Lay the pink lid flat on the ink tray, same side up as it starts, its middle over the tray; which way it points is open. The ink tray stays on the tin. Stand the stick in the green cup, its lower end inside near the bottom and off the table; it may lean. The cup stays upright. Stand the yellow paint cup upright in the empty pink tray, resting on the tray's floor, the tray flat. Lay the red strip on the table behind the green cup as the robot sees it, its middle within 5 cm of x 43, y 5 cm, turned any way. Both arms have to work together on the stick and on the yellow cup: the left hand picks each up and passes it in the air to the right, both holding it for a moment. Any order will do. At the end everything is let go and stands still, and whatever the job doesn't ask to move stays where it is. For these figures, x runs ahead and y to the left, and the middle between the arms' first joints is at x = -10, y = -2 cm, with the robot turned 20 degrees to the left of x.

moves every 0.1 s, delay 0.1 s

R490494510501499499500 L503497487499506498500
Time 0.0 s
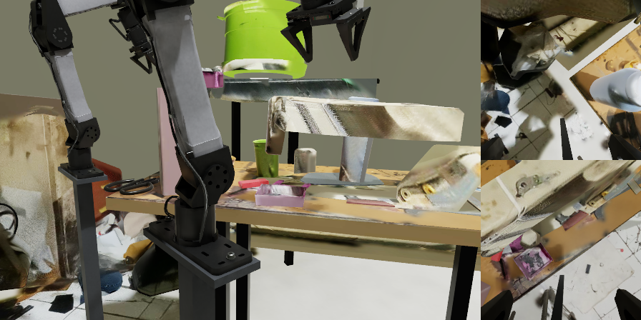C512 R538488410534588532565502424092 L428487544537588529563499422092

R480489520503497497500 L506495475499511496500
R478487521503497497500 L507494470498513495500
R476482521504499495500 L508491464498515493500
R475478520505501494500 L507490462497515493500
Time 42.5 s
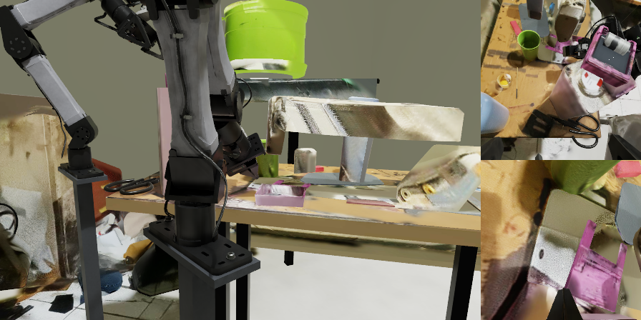C512 R508553449542571556588453494000 L442477488568568473480481404092

R502495503
R502495503
R501496503
R501496503
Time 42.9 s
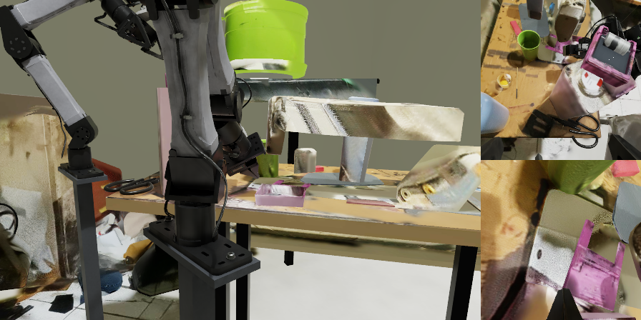C512 R508553449543571556588453493000 L442477488568568473480481404092

R500496503
R500496503
R500497503
R501497503
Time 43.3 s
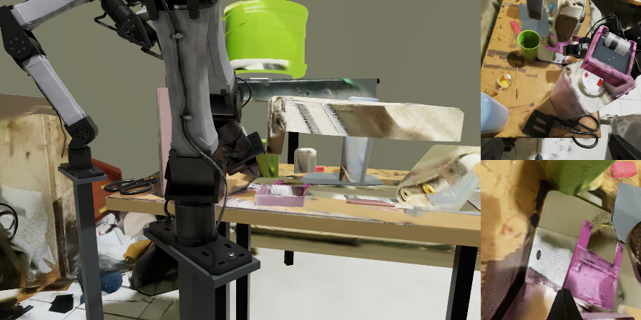C512 R508552449543570557588453492000 L442477488568568473480481404092

R501499502
hold
hold
hold
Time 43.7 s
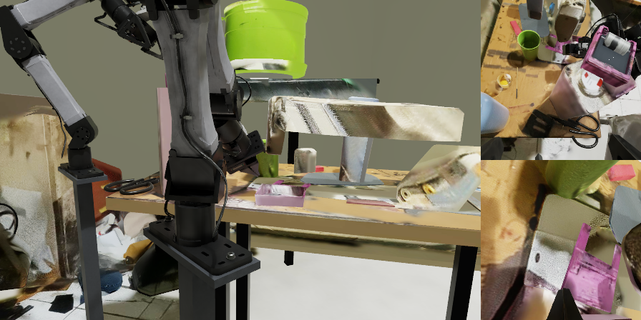C512 R509552449543570557588453492000 L442477488568568473480481404092

R500493493502501502500
R501485487504503504500
R501469473508506508500
R501462462509508513500
R500458458508510517500
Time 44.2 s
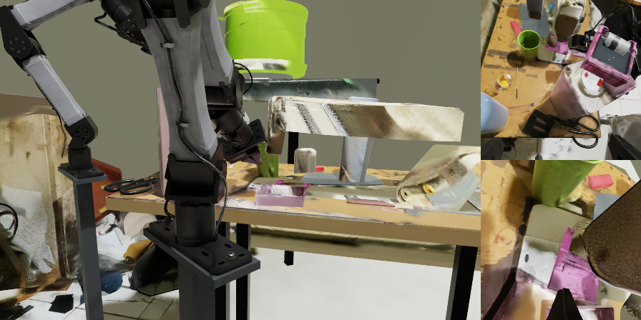C512 R510542446545564562587454483000 L442477488568568473480481404092

R497459460506509520500
R495457472503508521500
R494456480502508522500
R493455493500508522500
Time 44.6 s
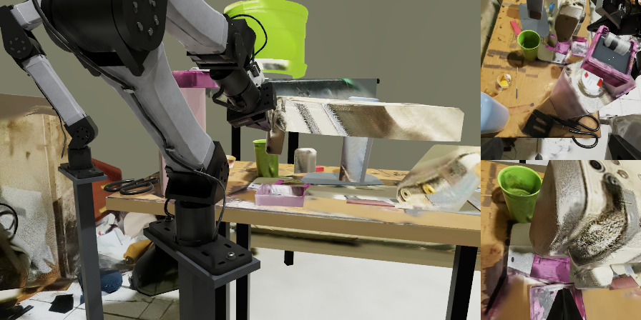C512 R514520437547560565588469465000 L442477488568568473480481404092

R494455501499509522500
R500461515497511521500
R505470525495513521500
R510486530494512519500
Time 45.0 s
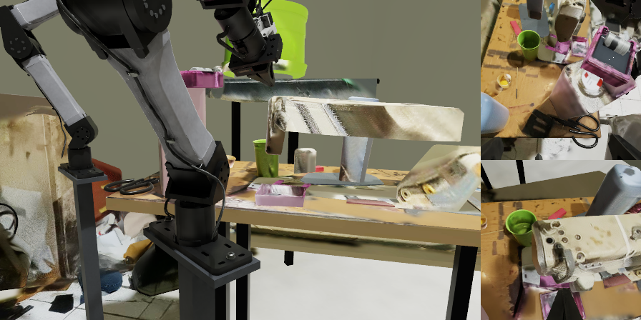C512 R516497440545562565587485453000 L442477488568568473480481404092

R513498531494510516500
R515506529493510513500
R510507519495507510500
R513510522495507508514
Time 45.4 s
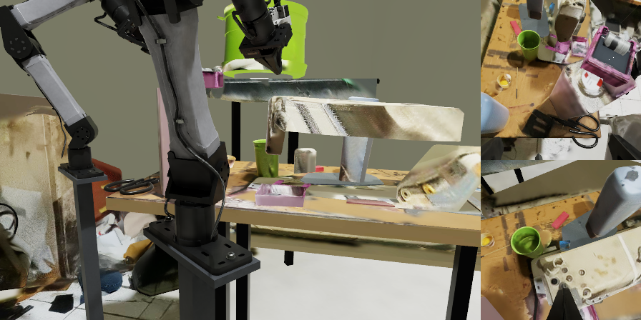C512 R520492452542570558584496445000 L442477488568568473480481404092

R516514524495507508507
R521514534495507508500
R517516525495506507500
R518519523495506507500
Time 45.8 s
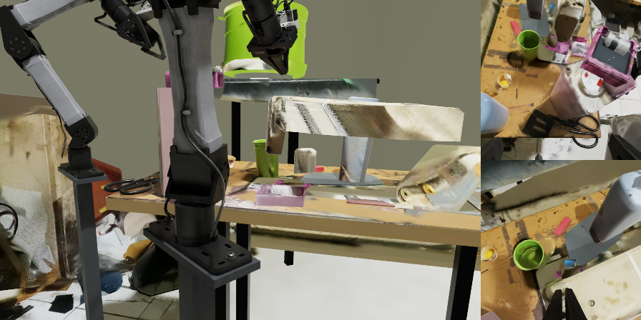C512 R525492462540574554580500441004 L442477488568568473480481404092

R519520523495506507500
R524522531495507507500
R518524523495505507500
R517529521494505508507
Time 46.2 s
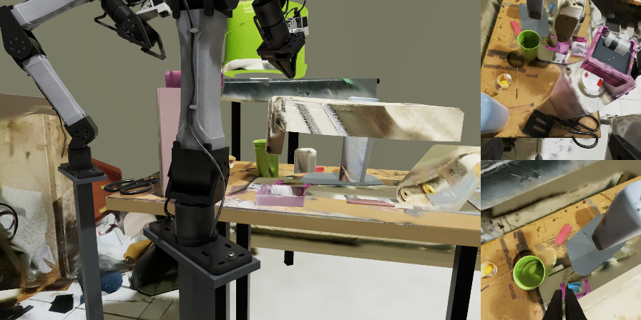C512 R531494471540576551577502436004 L442477488568568473480481404092

R518530521495505508507
R522532528495505509500
R516531521495504508500
R515537518495503510505
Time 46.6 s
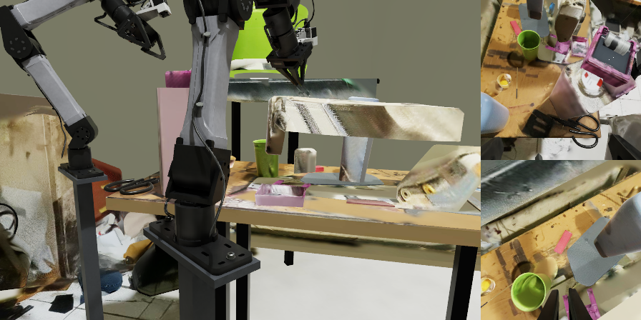C512 R537499479540578547573504432010 L442477488568568473480481404092

R514540516495503511505
R519543521495504512500
R513540516495502510500
R509547509494501511500
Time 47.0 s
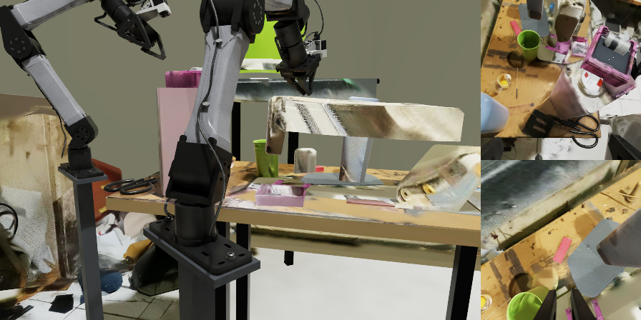C512 R544506486539581544569506428014 L442477488568568473480481404092

R507551504493501512500
R508548503494501512500
R508557502491500513507
R505559499490499513507
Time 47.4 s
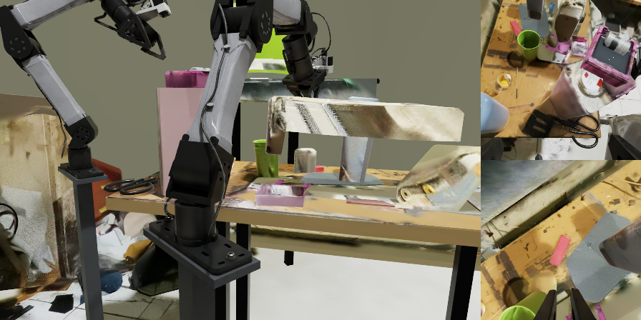C512 R547515487535585539566507426016 L442477488568568473480481404092

R502550498491498512500
R499553494489496512500
R498556491487494513500
R496549491488494512500
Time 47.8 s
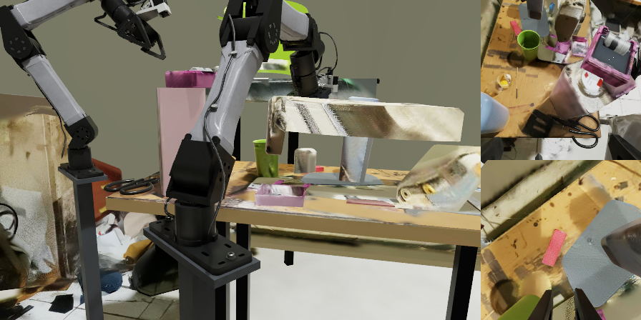C512 R549526487529590533565507425021 L442477488568568473480481404092

R494553489485492513507
R492554486483489514507
R490556484481487514506
R488559479479486515500
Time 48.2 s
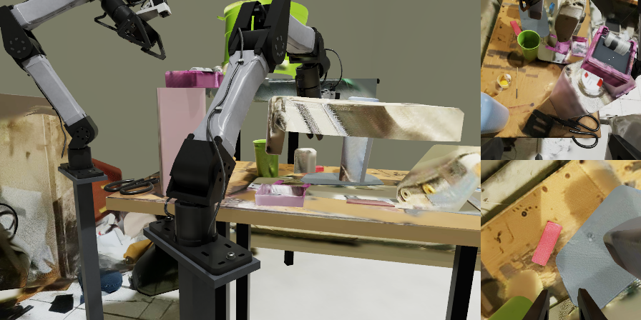C512 R550536486522594525568504427027 L442477488568568473480481404092

R485555475478485515500
R483549474479484516500
R481540469479484516500
R479535464479484517500
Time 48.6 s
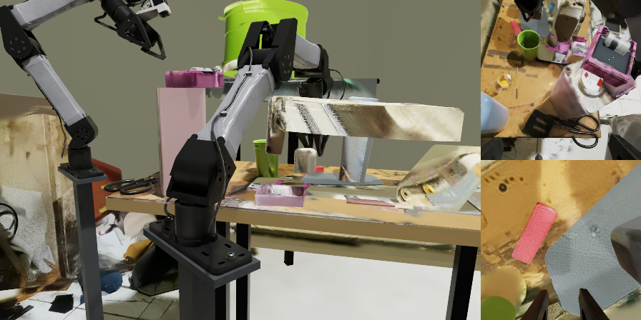C512 R550547484513598513576498435029 L442477488568568473480481404092

R479530460479486517500
R480527460481487516500
R481524463483489515500
R482523468485492514500
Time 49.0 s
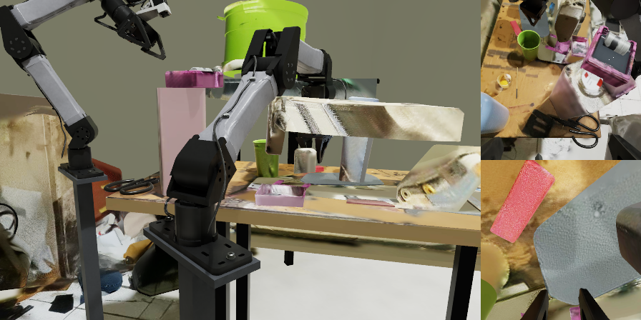C512 R548550477506600501583495444029 L442477488568568473480481404092

R482522470486493513500
R483522471487494513500
R484522471487495513500
R484523470487495513500
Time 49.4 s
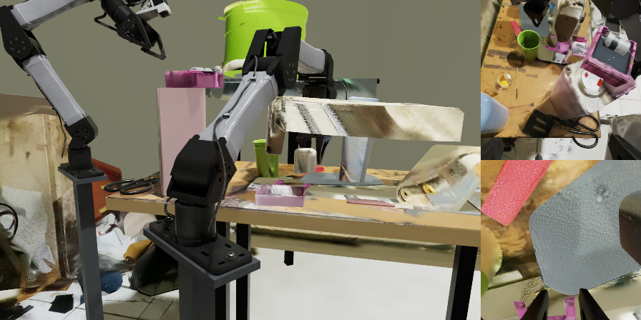C512 R547550474504600497585495448029 L442477488568568473480481404092

R483523469486496513500
R483522470486496513500
R483520473488496512500
R484520475489497512500
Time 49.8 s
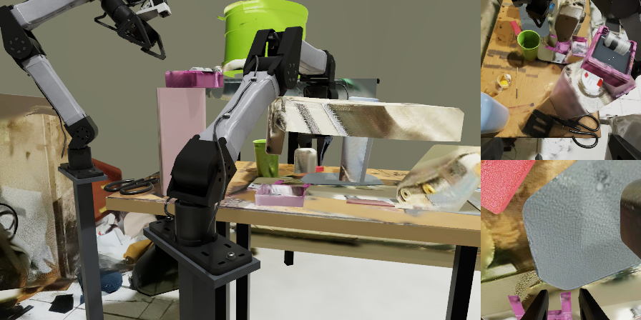C512 R547551472502600494586496449029 L442477488568568473480481404092

R485520477489497511500
R486518479490498510500
R486518479490498510500
R485518480490498510500
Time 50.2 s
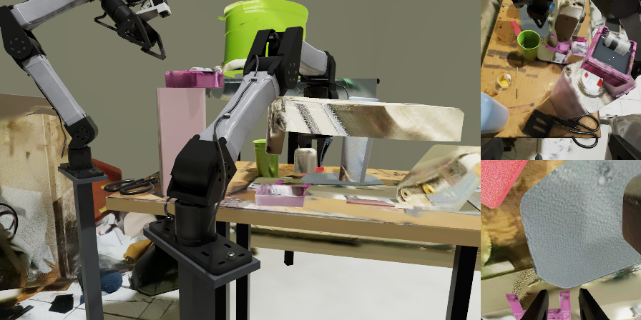C512 R546551471501600493586496450029 L442477488568568473480481404092

R487517481491498510500
R489514486493499508500
R492510492496499506500
R495504497498500503500
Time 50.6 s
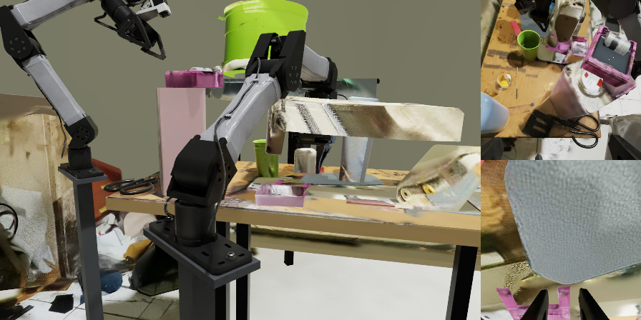C512 R544555466494599485587498452029 L442477488568568473480481404092

R497500500
hold
R500499502
R500499502
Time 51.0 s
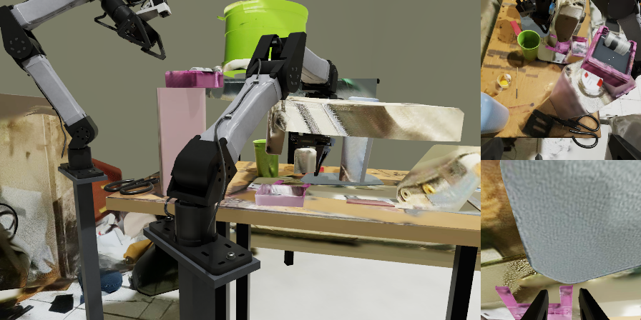C512 R543556465492598484588499452029 L442477488568568473480481404092

R501499502
R501499502
R501499502
R501499502
R501499502
R502498502
R502498501
R502498501
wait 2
R498502495498500501500
R496506489494500503500
R495506489494500503500
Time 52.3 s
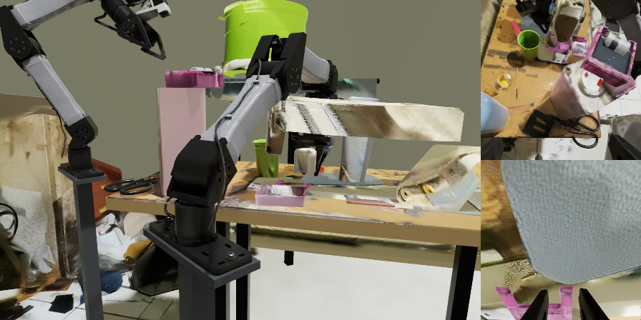C512 R543556465492598484588499452029 L442477488568568473480481404092

R494509487493500503500
R495509487493501503500
R495509486493501502500
R495509486493501502500
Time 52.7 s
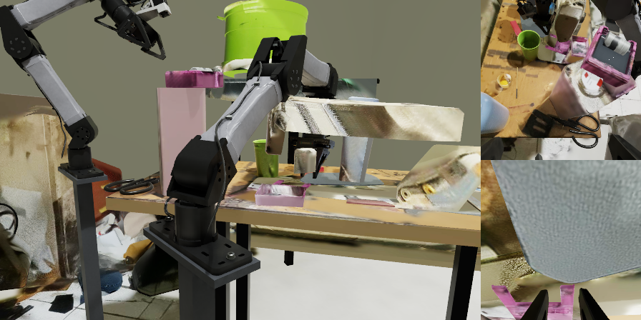C512 R542557464489597480588500452029 L442477488568568473480481404092

R496511486493501502500
R496512487493501502500
R496513487493501503500
R496514487494501502500
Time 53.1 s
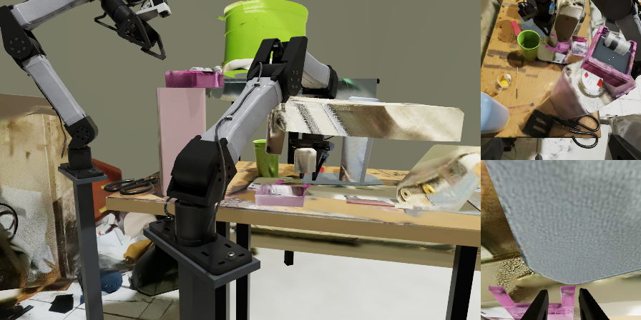C512 R541558463488597478588500452029 L442477488568568473480481404092

R496513488494501502500
R497510490495501501500
R498508491496501501500
R498508491496501501500
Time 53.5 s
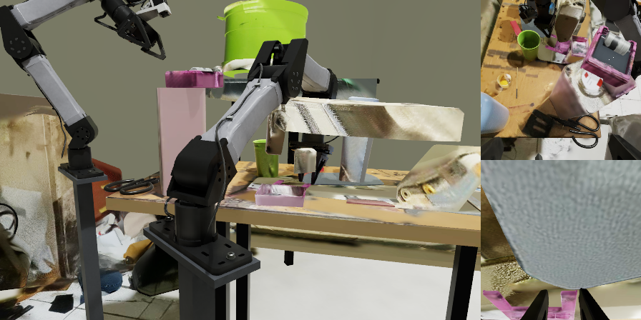C512 R541560462487596476588500452029 L442477488568568473480481404092

R498508491496501501500
R498508491496501501500
R498508491496501501500
R499508491496501501500
R499508491496501501500
R499503491496501501500
R500499491496501501500
R500498491496501501500
R500498491496501501500
R500498491496501501500
R500498492497501500500
R500498493497500500500
R500498493497500500500
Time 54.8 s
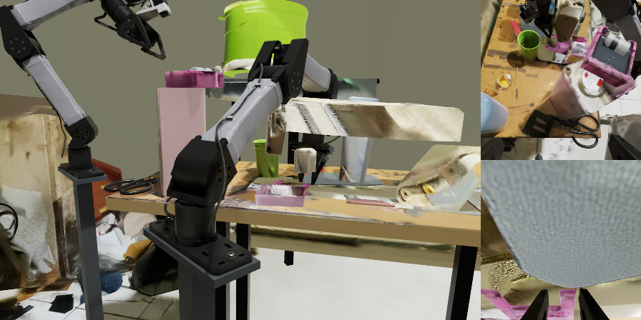C512 R541560461486596475587500451029 L442477488568568473480481404092

R499498494
R499498494
R498498494
R498498495
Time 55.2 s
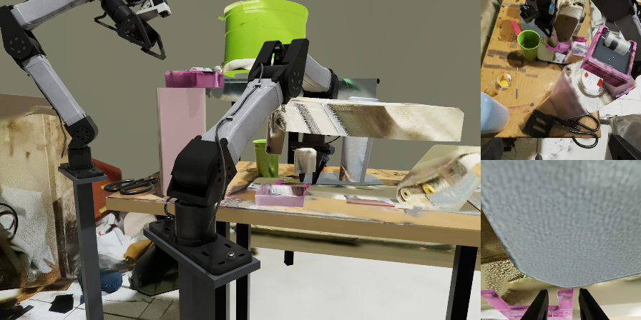C512 R541560461487596475587499451029 L442477488568568473480481404092

R497498495
R497498495
R497498495
R497498495
R496499496
R496499495
R497499496
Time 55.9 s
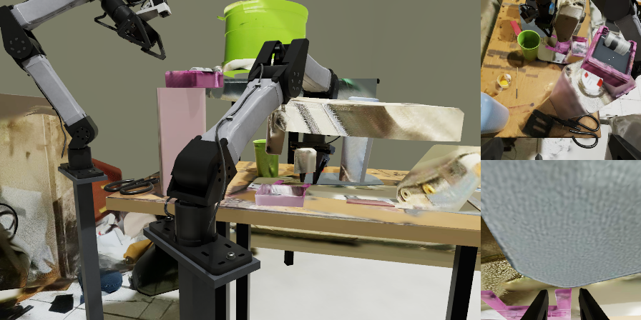C512 R541560460487596474587498451029 L442477488568568473480481404092

R497498497
R498497498
R498497498
R498497498
R498497498
R498497498
R498497498
R498497498
R498497498
R498497498
R498500497
R498502497
R498505497
R498506497
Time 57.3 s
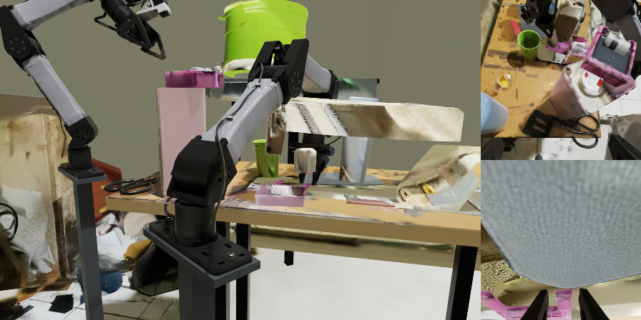C512 R541560460487595473587498451029 L442477488568568473480481404092

R498506498
R499506498
R499506499
R499506499
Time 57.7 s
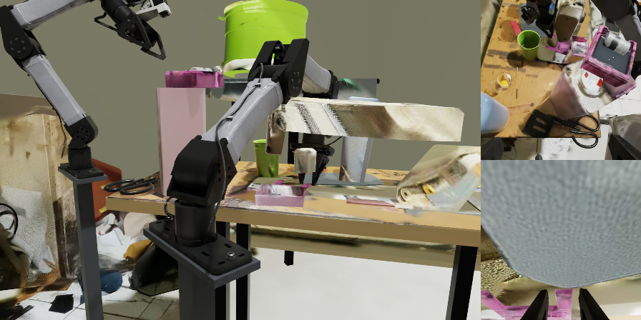C512 R541560459487595473587498451029 L442477488568568473480481404092

R499506499
R499506499
R499506499
R499506499
R500506501
R501506502
R501506502
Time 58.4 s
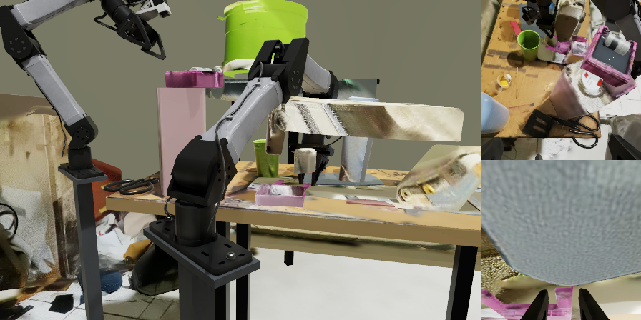C512 R540560459486595472587498451029 L442477488568568473480481404092

R501506502501500500477
R501506502501500500477
R500505504502501500488
R500505505502500500492
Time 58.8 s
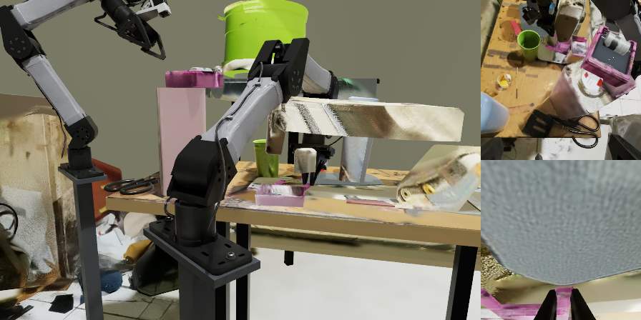C512 R541560458487595471587497452014 L442477488568568473480481404092

R500505505502500500492
R500505505502500500492
R500499506
R501493507503500500490
R502491509504500500490
R503491511505500500490
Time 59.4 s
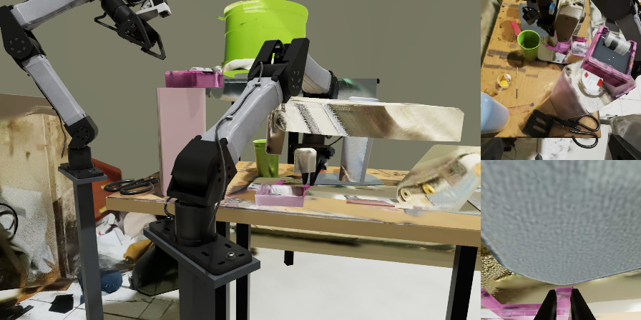C512 R541560458487595471587497452014 L442477488568568473480481404092

R502491511505500500490
R501493508504500500490
R499495506
R499495506
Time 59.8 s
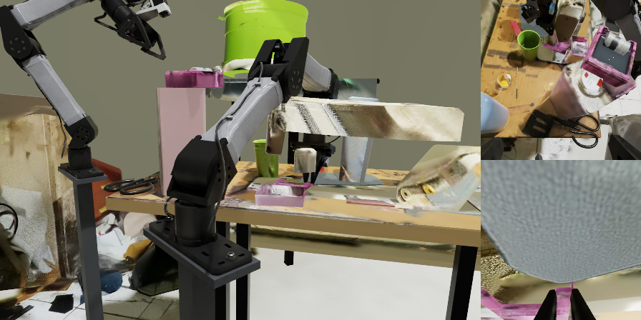C512 R542559459488596473587497451014 L442477488568568473480481404092

R500495506
R500495506
R500495506
R500495506
R500496504
R500498501
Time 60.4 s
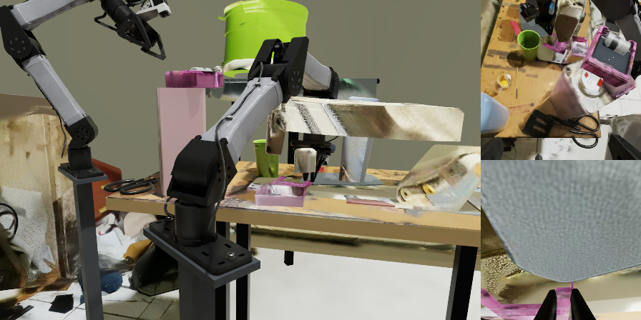C512 R542558460488596475587498451014 L442477488568568473480481404092

hold
hold
hold
hold
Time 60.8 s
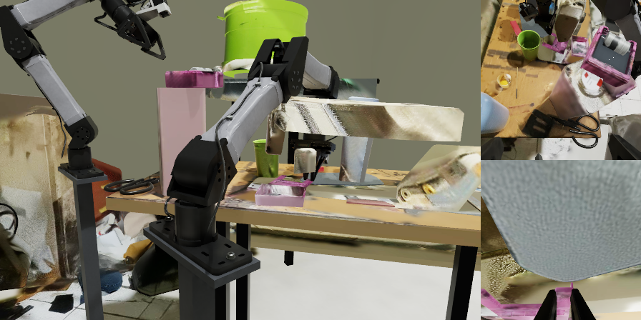C512 R542558461488596476587498451014 L442477488568568473480481404092

hold
R503496507503500499490
R506493516507500496490
R511487526510498494490
R514486533512496492490
R517482539516498488490
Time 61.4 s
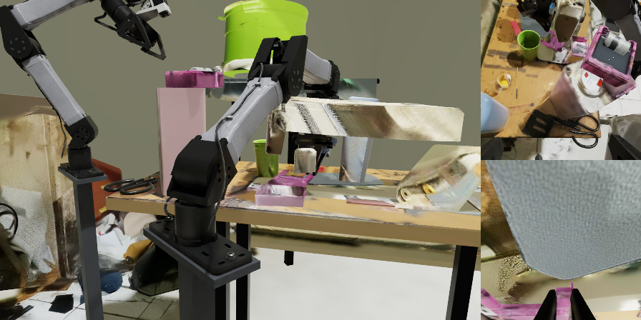C512 R545554466493598483587498451014 L442477488568568473480481404092

R513485538516500487490
R512487534518503485490
R519480539524507481490
R529465546532509475490
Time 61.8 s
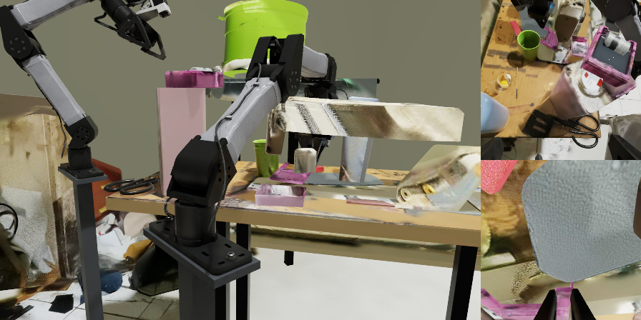C512 R544552469496599488587497451014 L442477488568568473480481404092

R538451556539509470490
R537457553535507474490
R537453553534506473490
R537449552534506473490
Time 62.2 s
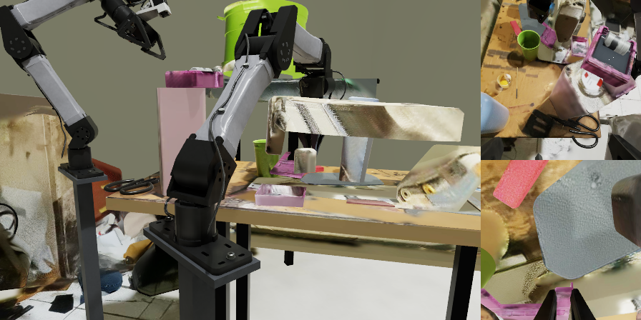C512 R546544472507600505584497446014 L442477488568568473480481404092

R534435547533506475490
R532439543529506478490
R531426542528506480490
R529438539524505482490
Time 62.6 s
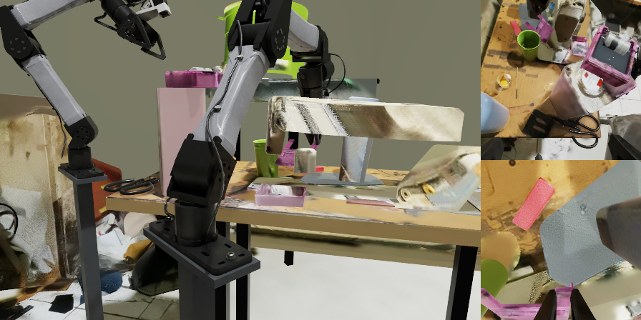C512 R548536476516597518582497443014 L442477488568568473480481404092

R522431535523508485490
R513430527521511489490
R500433524521516495490
R491441523521520501490
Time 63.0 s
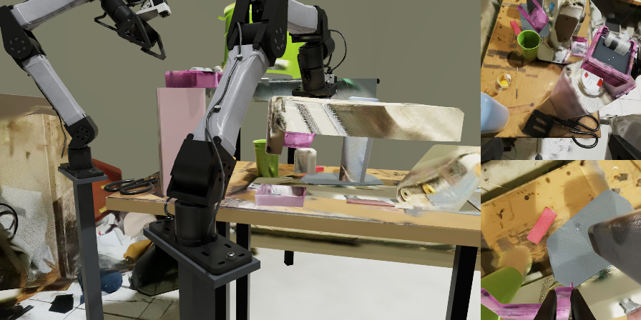C512 R550521480522594527578499438014 L442477488568568473480481404092

R482454519519523506490
R479457518519524509490
R477460516520524510490
R476459515521524511490
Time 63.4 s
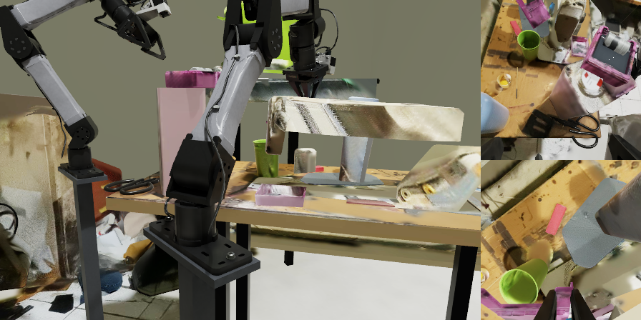C512 R541510479519594528564510424014 L442477488568568473480481404092

R473457512521524512490
R472450511523525511490
R472445510524525511490
R472445508524525511490
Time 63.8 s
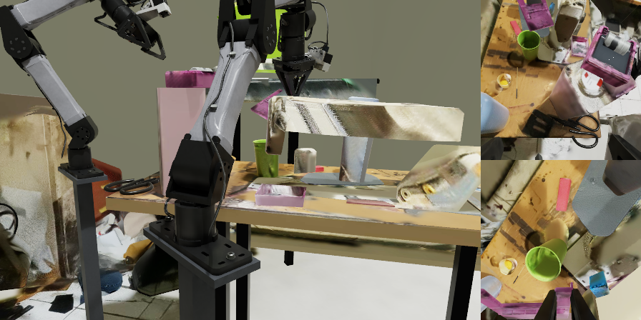C512 R529503475508595529540523411014 L442477488568568473480481404092

R472450507522524513490
R471456505521524514490
R469461502518523515490
R467464498516522516490
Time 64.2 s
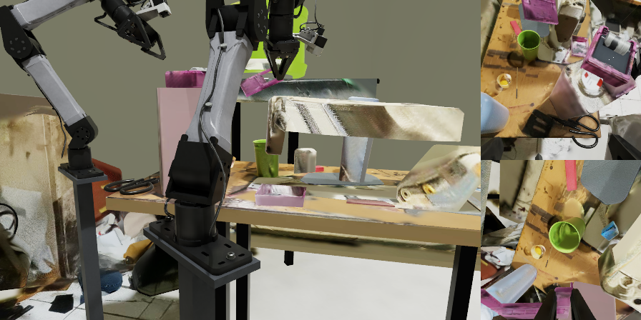C512 R520494472502593536518535408014 L442477488568568473480481404092

R477469504516517511490
R476473500514516511490
R474475497512517512490
R476476500513514510490
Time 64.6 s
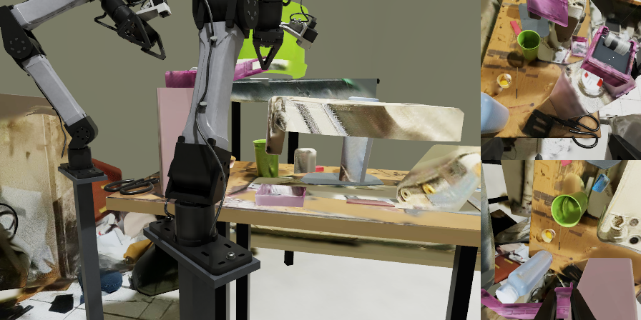C512 R509488466495592540494540408014 L442477488568568473480481404092

R474475497512514510490
R472478493511514511490
R470480491510514511490
R468485487508514511490
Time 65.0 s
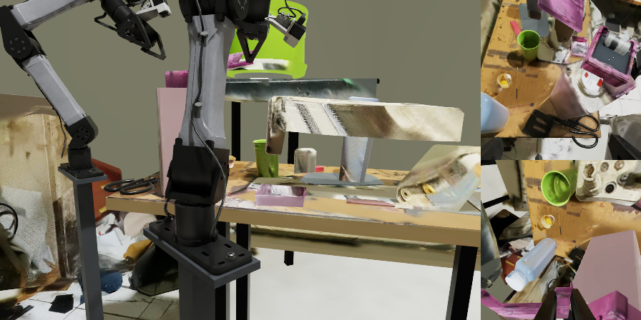C512 R501485460490590542480539410014 L442477488568568473480481404092

R468489485508513510490
R468493484506513510490
R477493493507510508490
R479494495507510507490
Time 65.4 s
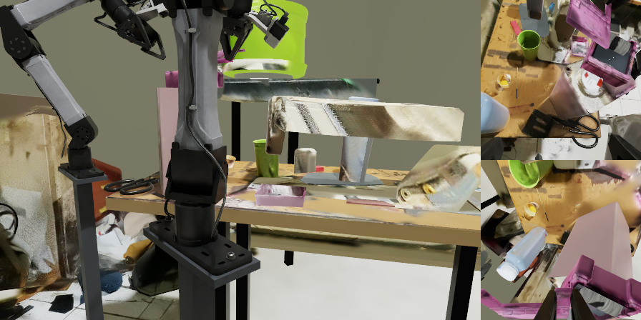C512 R490484450484590540466533412014 L442477488568568473480481404092

R480499494505509507490
R478501491504508507490
R481497494505508506490
R485496496505507505490
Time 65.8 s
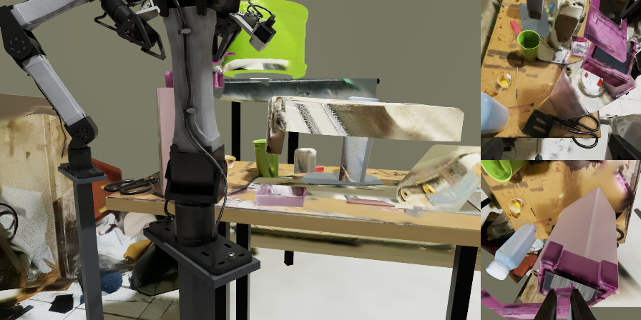C512 R483486443481591537458527413014 L442477488568568473480481404092

R487498498504506505490
R489499499503505504490
R491499499503504504490
R492499499503503503490
